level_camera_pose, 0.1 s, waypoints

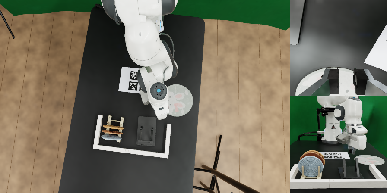R 58 1181 176, 0 100 1, -27 -1 96, 16. Camera 1242, 0 99 17, 100 0 0
R515795294500600501473499596016

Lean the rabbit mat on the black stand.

R514796294500600501473499596055
